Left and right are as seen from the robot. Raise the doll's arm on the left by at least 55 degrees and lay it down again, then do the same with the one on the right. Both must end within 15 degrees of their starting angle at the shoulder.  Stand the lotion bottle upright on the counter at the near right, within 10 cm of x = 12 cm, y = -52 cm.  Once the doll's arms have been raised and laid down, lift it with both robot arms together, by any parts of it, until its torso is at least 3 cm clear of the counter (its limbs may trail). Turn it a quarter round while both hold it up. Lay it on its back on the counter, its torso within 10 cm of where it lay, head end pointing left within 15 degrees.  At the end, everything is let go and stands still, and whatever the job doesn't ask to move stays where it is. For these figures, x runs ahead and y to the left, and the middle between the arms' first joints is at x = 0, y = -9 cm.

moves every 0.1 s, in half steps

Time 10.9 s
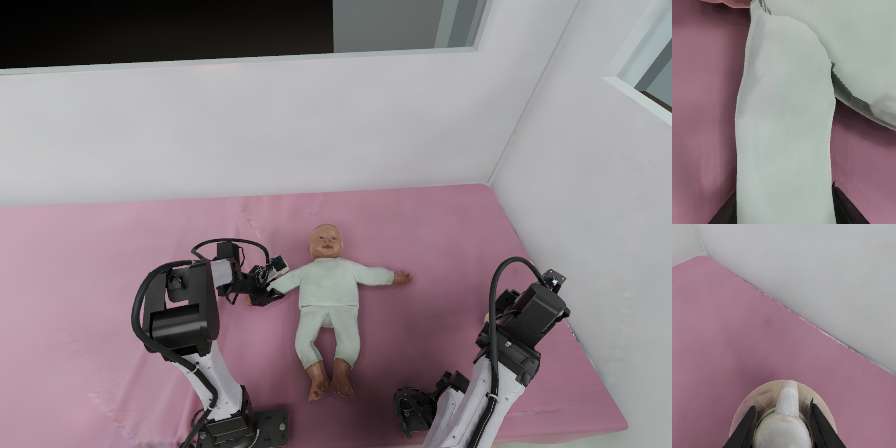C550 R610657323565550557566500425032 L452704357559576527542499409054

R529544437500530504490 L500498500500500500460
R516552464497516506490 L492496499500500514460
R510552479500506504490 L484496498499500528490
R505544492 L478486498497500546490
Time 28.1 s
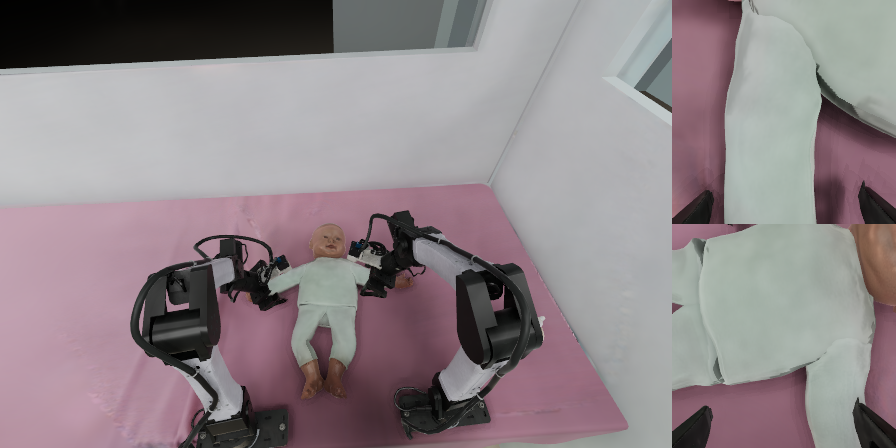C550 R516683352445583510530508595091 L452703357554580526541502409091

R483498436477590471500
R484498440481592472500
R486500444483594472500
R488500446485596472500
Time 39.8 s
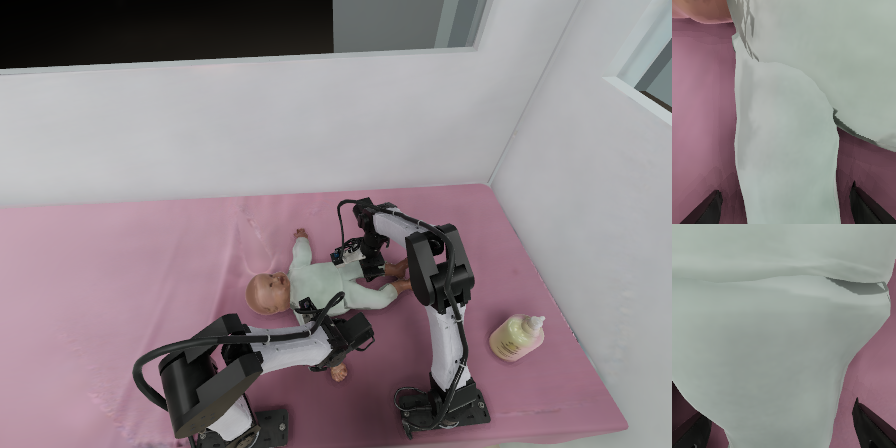C550 R518700372485599502475494597090 L485703316477585548590499544080

R499528470484506502500 L484506498502490504500
R498512482490506503500 L492502501502490500500
R497482490496506502500 L494480501502492498500
R501462494 L496460502502494498500
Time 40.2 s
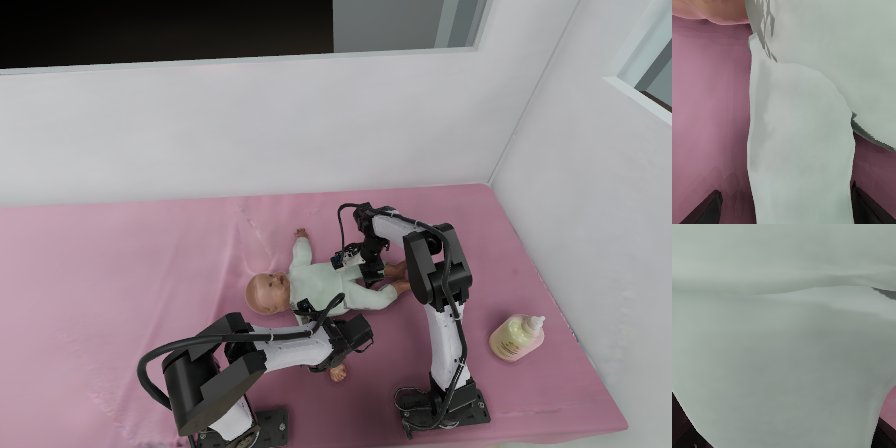C550 R518703368484599494475501597090 L482703315472584547588504546080

R500426500 L502426502
R497392514506502503500 L517394512505498490500
R491366531515502506500 L530376521510498483500
R488358533519502506500 L532376522512498481500
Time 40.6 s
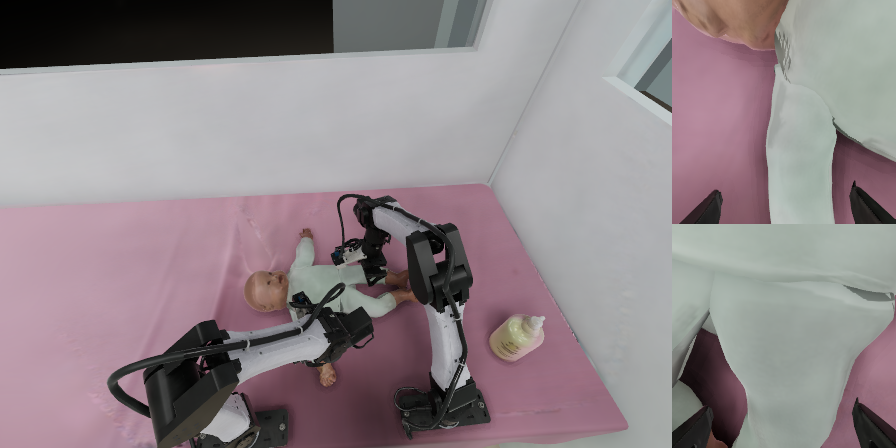C550 R519694365486598487476509597090 L479690314468584544588509547080

R491370529519502506500 L528398519510498483500
R491388527519502506500 L526414517510498483500
R494418521518502504500 L523442513508498485500
R496440518516502504500 L521458512508500485500
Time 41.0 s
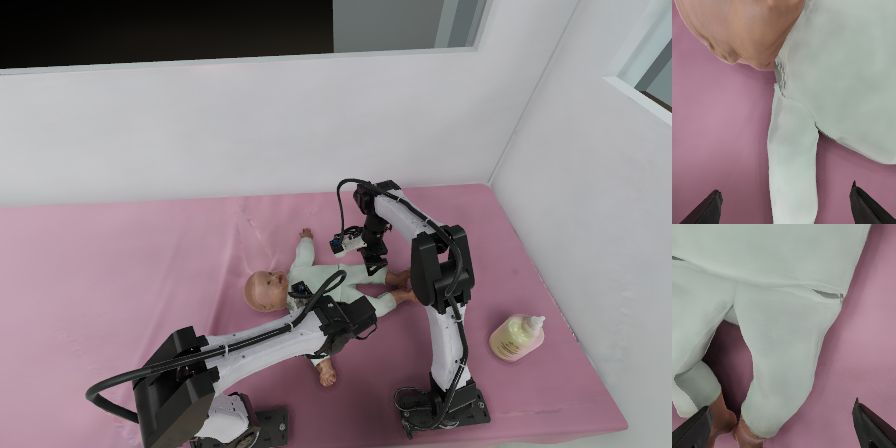C550 R518684367485598489476507597090 L481681315468583545588508547080

R497450514516502504500 L517470510508498485500
R497452514516502504500 L517472510507498487500
R497452514516502504500 L517472510507500487500
R497452514516502504500 L517472510507498487500
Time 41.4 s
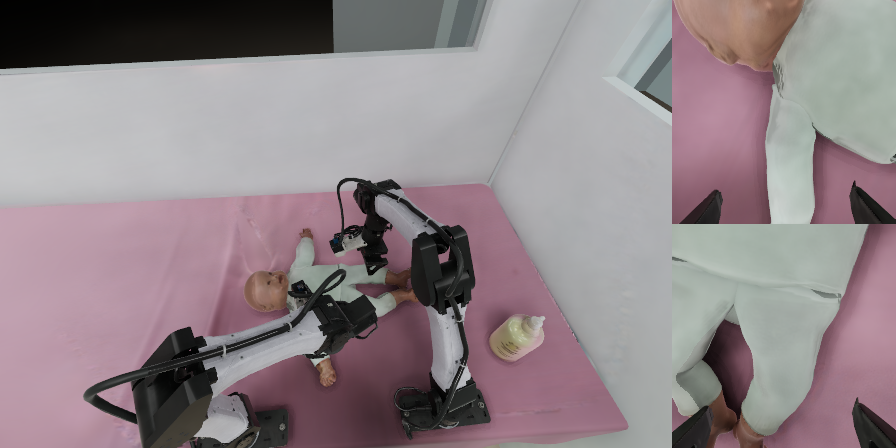C550 R518682368484598491476505597090 L481680316470583546588506547080

R497456514514502503500 L513476507505500488500
R499470510510500501500 L510486505503500492500
R500490502 L504494500
R502502498
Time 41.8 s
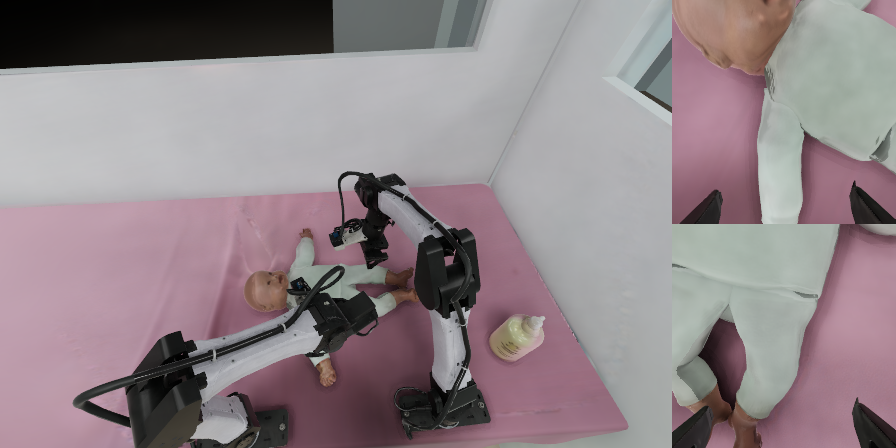C550 R517677370482598497477499597090 L483677316473583548588501547080

R504504498
R504504498
R502504500
R502504500
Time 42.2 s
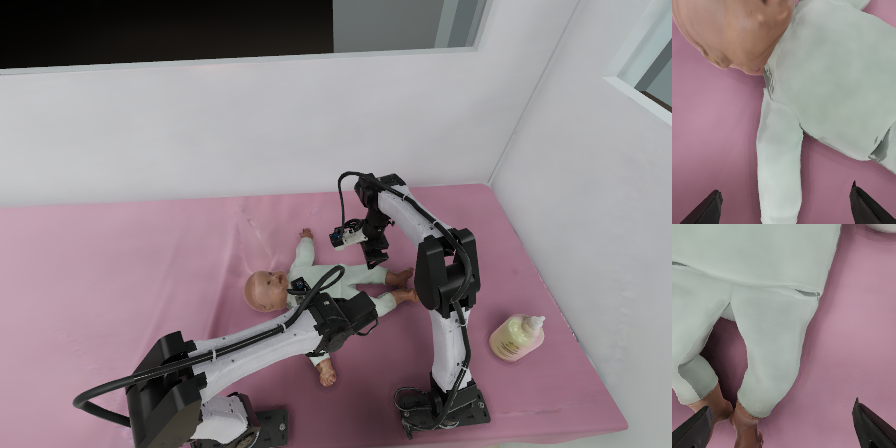C550 R517677369483598497477499597090 L483677316473583548588501547080

R502504500
R500504500
R500504500
hold
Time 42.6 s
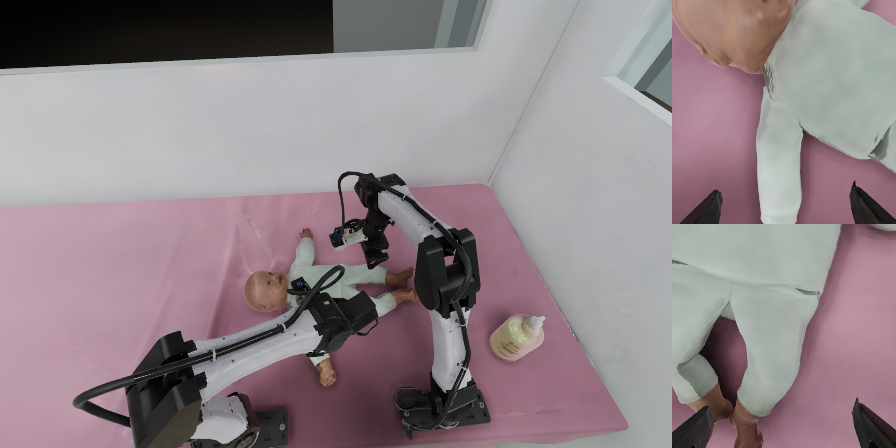C550 R518677369483599497477499597090 L483677316474584548588501547080

R500504500
hold
hold
hold
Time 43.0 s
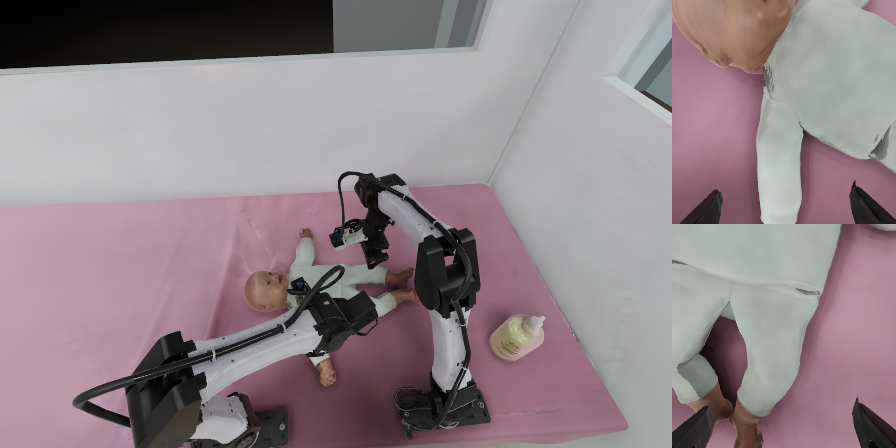C550 R518677369483599497477499597090 L483677316474584548588501547080

hold
hold
hold
hold
